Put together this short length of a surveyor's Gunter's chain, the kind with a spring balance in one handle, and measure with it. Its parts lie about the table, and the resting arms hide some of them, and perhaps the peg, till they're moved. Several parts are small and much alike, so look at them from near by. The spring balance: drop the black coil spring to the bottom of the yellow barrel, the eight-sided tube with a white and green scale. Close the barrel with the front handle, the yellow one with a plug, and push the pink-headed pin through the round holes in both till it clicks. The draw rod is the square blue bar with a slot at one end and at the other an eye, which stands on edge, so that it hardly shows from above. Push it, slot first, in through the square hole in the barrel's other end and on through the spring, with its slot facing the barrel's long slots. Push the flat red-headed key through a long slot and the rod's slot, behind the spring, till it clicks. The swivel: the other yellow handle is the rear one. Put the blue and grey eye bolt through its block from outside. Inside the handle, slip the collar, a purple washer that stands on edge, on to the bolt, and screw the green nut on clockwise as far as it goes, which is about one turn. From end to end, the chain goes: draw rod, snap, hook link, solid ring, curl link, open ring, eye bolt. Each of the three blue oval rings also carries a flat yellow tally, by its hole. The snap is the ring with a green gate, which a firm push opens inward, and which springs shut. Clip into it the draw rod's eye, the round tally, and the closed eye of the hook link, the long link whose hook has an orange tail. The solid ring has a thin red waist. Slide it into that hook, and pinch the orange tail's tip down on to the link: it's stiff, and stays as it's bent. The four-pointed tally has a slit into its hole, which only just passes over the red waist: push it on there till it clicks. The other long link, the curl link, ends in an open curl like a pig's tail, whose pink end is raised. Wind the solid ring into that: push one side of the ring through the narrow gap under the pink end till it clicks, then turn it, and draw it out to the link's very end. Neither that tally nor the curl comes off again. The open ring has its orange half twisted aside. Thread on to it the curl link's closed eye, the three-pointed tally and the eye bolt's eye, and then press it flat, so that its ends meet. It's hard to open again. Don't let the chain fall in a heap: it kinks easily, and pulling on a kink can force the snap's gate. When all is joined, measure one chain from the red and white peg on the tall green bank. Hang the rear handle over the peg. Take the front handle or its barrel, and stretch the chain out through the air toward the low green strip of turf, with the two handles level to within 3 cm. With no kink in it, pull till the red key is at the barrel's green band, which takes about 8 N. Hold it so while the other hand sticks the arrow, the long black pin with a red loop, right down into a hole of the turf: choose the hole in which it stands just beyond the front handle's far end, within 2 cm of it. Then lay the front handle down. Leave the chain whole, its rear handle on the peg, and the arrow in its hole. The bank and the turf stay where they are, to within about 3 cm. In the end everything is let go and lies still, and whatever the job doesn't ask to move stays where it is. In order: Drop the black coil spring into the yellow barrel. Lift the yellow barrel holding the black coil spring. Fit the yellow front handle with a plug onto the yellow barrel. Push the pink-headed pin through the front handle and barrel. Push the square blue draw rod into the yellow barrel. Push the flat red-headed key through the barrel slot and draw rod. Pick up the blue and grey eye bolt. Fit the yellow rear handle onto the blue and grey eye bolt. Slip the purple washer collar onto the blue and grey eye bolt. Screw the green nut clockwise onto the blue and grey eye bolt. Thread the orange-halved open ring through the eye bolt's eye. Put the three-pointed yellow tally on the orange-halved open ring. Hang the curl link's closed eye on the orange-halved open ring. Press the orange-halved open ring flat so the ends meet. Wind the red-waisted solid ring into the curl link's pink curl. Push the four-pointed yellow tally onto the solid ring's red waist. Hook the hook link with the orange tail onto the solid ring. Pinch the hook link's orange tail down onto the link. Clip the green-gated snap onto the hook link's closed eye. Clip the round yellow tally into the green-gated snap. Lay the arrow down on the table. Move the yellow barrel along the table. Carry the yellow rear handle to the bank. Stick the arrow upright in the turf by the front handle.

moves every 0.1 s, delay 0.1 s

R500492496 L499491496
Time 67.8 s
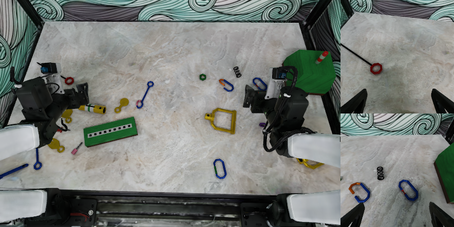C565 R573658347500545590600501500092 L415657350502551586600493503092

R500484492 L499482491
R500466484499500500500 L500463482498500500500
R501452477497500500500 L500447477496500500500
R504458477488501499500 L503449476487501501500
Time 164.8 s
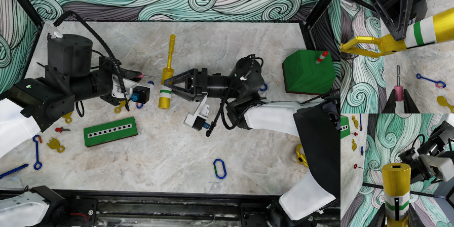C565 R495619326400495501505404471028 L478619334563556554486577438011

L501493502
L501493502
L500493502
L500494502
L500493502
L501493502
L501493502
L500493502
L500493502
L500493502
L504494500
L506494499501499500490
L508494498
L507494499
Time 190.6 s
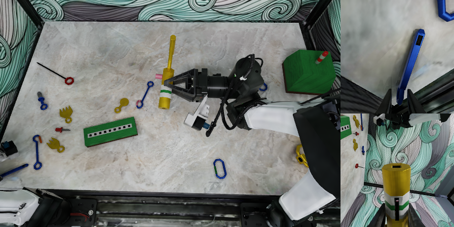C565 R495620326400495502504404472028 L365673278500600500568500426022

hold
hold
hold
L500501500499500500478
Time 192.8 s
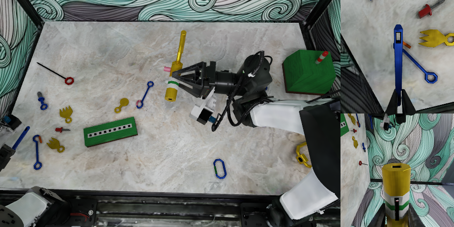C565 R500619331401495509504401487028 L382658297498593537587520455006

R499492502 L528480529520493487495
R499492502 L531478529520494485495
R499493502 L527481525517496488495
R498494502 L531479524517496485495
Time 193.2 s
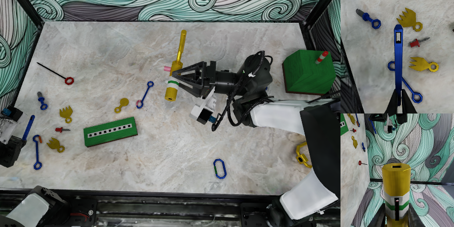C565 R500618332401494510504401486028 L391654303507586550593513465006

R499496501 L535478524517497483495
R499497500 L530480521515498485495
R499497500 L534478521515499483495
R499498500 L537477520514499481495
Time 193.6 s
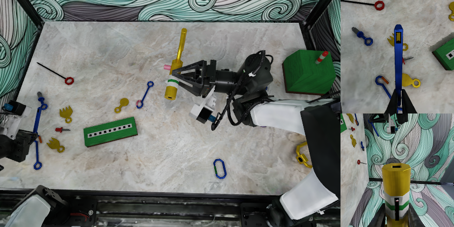C565 R500618332401494510505401486028 L399652306516581557595503469006

R499498500 L534479518513500484495
R499498500 L536477516513500482495
R499498500 L539476515512500480495
R499498500 L534478514511501482495
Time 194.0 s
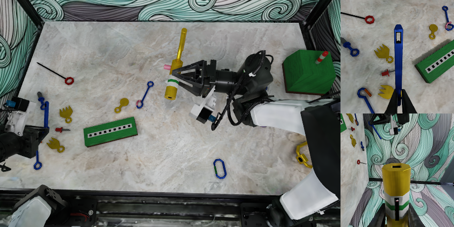C565 R500618332401494510505401485028 L411648309530572562594487469006

R499498500 L537477512510502481495
R499498500 L539476511509503479495
L535477510509504482495
L538476509508504481495
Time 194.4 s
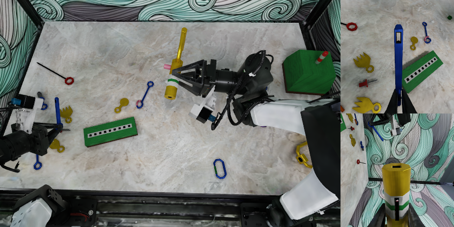C565 R500617332401494510505401485028 L421645309542566563591473467006

L540475508507504479495
L536477507506505482495
L536475505505505481495
L539473504504505479495
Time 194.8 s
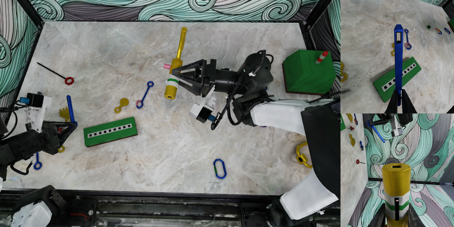C565 R500617332401493510505401485028 L433642309555557561583457465006

L535476503505506482495
L536476501503506481495
L538473501503507480495
L533474501504507483495
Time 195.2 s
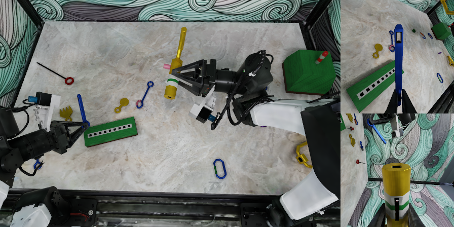C565 R500617332401493510505401485028 L442640308566550556574444463006

L536474499502508482495
L538472498501508481495
L533474499502508484495
L534472497501508483495
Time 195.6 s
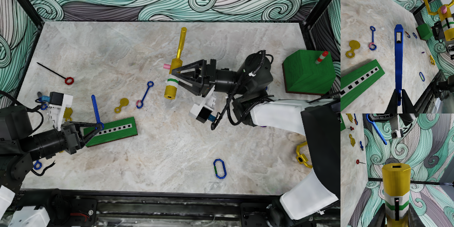C565 R500617332401493510505401485028 L454638304578543546561430462006

L536470496500509481495
L531474497501508484495
L533473494499510484495
L535471493498511483495
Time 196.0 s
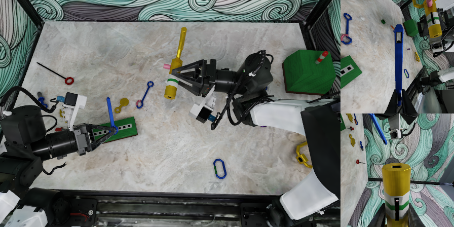C565 R500617332401493510505401485028 L462635302585535538549420465006

L542470488496514481495
L544470485495515480495
L542468485494515480495
L540465485495515481495
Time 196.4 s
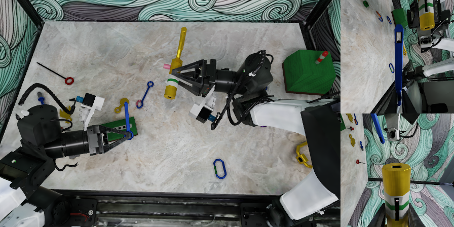C565 R500617332401493510505401485028 L475633296594528521533410473006

L529466490499511484495
L525467490500510486495
L521469489501510487495
L522470487501511487495
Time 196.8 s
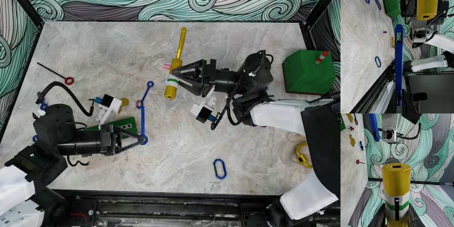C565 R500617332401493510505401485028 L484631292597521507522404483006

L519472489501510488495
L516472494503509489495
L514473498504508490495
L513472500505507491495
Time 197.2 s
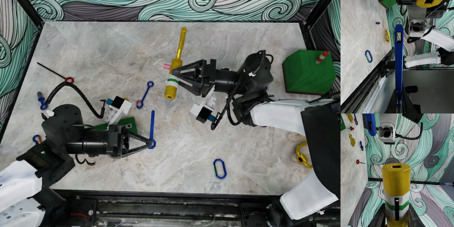C565 R500617332401493510505401485028 L487631291598518500518402490006

L513469501506507491495
L514466502508507490495
L514467502508507490495
L512470500508507491495
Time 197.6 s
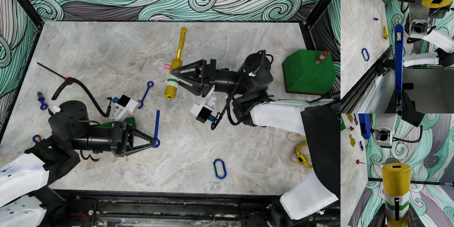C565 R500617332401493510505401485028 L490630292599516496516402493006

L509471499509506491495
L506471499510504491495
L505473499510504492495
L505474499510503493495
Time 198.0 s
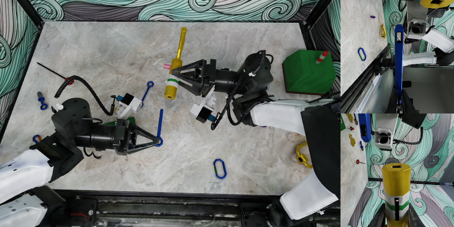C565 R500617332401493510505401485028 L491629292599514494514401493006

L505476499509503493495
L505476499509503493495
L505476499510503493495
L504476499510503493495
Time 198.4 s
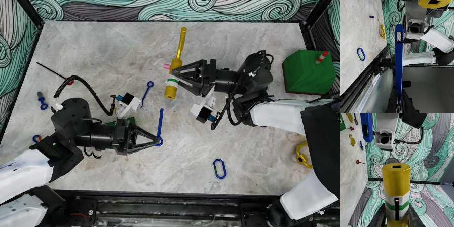C565 R500617332401493510505401485028 L491629292599514494514401493006

L504477499510503494495
L504477499509503494495
L504477499509503494495
L504477499509503494495
L504477499509503494495
L504477499509503494495
L504479499509503494495
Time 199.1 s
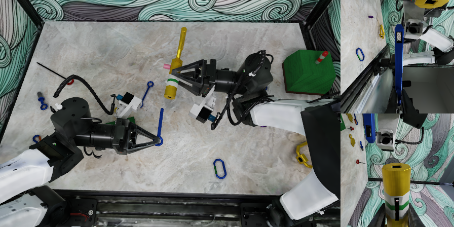C565 R500617332401493510505401485028 L491627292599513494512401492006

L503484498508502495495
L501490498505501497495
L500494499504500498495
L500495499503500498495
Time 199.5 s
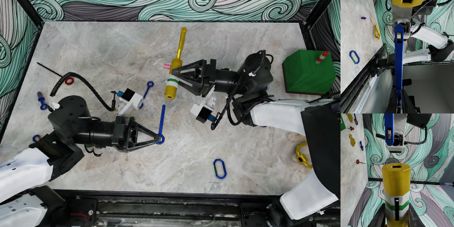C565 R500617332401493510505401485028 L492624292599510492509401488006

L500495500503500498495
L500496500
L500497500
L500498499
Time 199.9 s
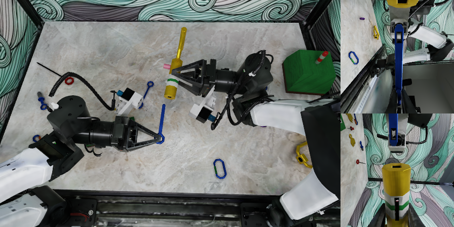C565 R500617332401493510505401485028 L492623292599509492508401486006

hold
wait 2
L500499503501503501495
L501499506501505502495
L501500509501507503495
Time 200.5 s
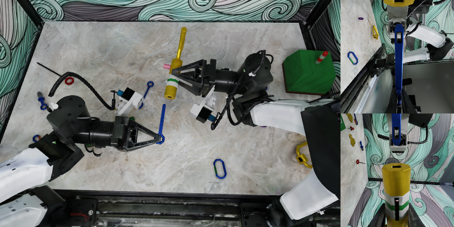C565 R500617332401493510505401485028 L493622292599509489507402484006

L500503508500505504495
L499506507498504504495
L499507506498503503495
L499507509498502503495
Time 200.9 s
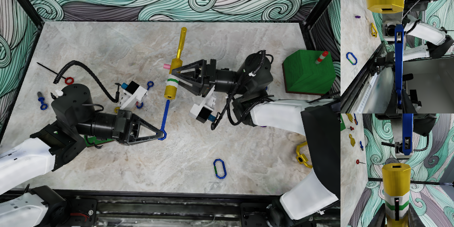C565 R500617332401493510505401485028 L494621294598511484508402483006

L499506508
L498504505
L498504503
L498505503
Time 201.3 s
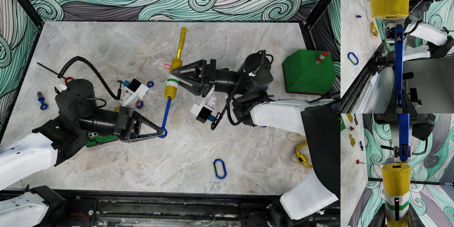C565 R500617332401493510505401485028 L494622295598511484508402483006

L498504503
L498504504
L498504504
L498504504
L498504504
L498504504
L499503503
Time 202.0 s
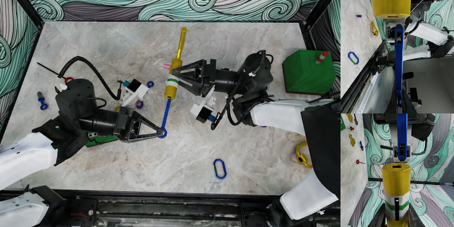C565 R500617332401493510505401485028 L493622295598512484509402483006

L500502501
hold
hold
hold
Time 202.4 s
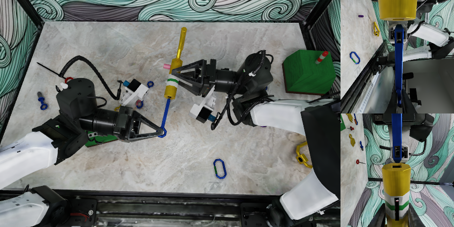C565 R500617332401493510505401485028 L493623295598512484510402484006

L501500503499500499495
L501500506499500498495
L501499507
L501496508
L502493508
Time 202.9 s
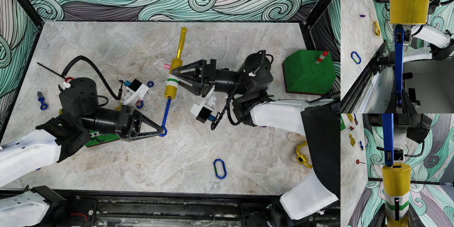C565 R500617332401493510505401485028 L493624297598512483510401486006

L502493509502499498495
L501494509502498498495
R500501498 L500495508502497498495
R500501498 L500495507502497498495
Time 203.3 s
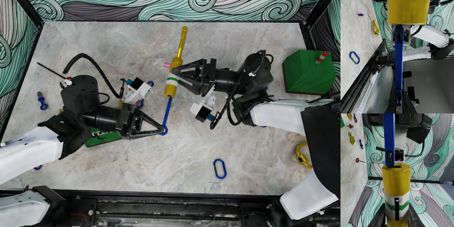C565 R500617333401493512505401485028 L494623297598511481509401487006

R500501498 L501495507502497499495
R499501498 L500496507503497499495
R499501498 L500496507503497499495
R500501498 L500496507503497499495
R500501498 L500496507503497499495
R500501498 L500496507503497499495
R500501498 L500496507503497499495
R500501498 L501496507503497499495
R500501498 L501496507503497499495
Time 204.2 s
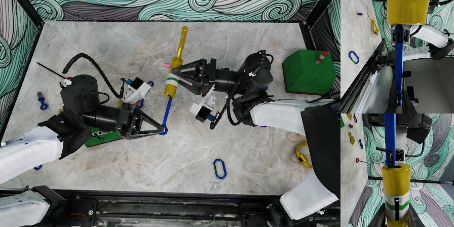C565 R500617333401493512505401485028 L494623297598511481508401487006

R500501498 L501496506503497499495
R499501498 L501496506503497499495
R499501498 L501496506503497499495
L501496506502497499495
R500501498 L501496506503497499495
R499501498 L501496506502497499495
R499501498 L501496506502498499495
R499501498 L501496506503497499495
R499502498 L500497506503497499495
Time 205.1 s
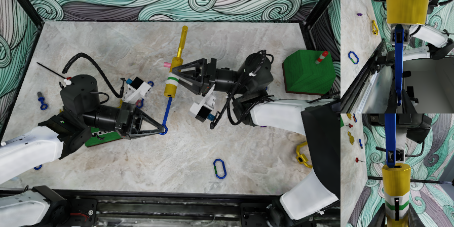C565 R500617333401493512505401484028 L494623297598510481508401487006

R499502498 L500497505502497499495
R499502498 L500497505502498499495
R499502498 L500497505502498499495
R499502498 L500497505502498499495
R499502498 L500497505502497499495
R499502498 L500497505502497499495
R499502498 L501499502503497499495
R499502497 L502500499503497499495
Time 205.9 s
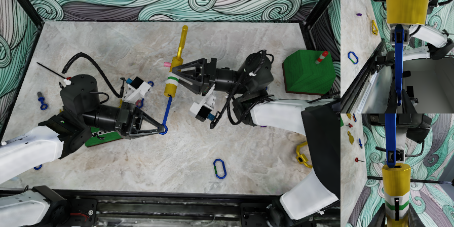C565 R500616333401493512505401484028 L494623297598510481508401487006

R499502498 L502501498504497499495
R499503498 L502503496504497499495
R499503498 L502506494504497499495
R499503498 L500504496503496499495
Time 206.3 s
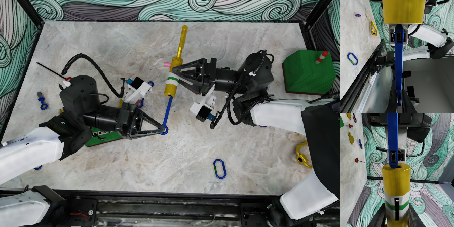C565 R500616333401493511505401484028 L494623297598509481506401484006

R500502499 L498501499502496500495
R500502500 L498500499501496500495
R500502500 L498501499500497500495
R500502500 L498502499500497501495
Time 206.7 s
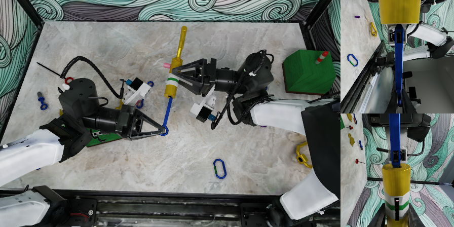C565 R500617332401493510505401484028 L494623296598509482506402483006

R500502501 L498503499500497501495
R500502500 L499503499500497501495
R500502500 L499503500500497501495
R500502500 L499503500500497501495
R500502501 L499503500500497501495
R500502501 L499503500500497501495
R500502501 L499503500500497501495
R500502500 L499504500500497501495
R500502500 L499504499
R500502501 L499503497
